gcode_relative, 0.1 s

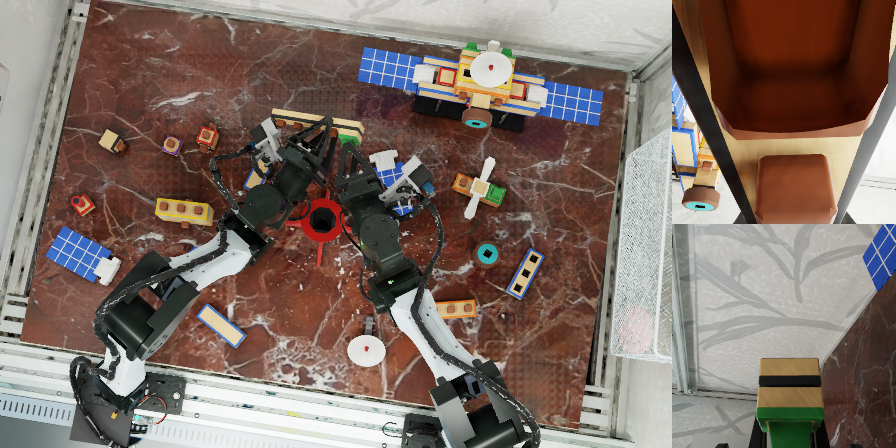R 442 -42 219, 91 38 -15, -4 -28 -96, 53. L 488 6 202, 90 -43 9, 4 28 96, 31. Camera 126 -62 1361, 17 3 -98, 15 -99 0

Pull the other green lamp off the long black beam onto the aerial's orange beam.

T1 G91 G1 X5.4 Y2.3 Z-0.4 A0.0 B0.0 C0.0 S53.8
T2 G91 G1 X0.0 Y0.0 Z0.0 A0.0 B0.0 C0.0 S0.0
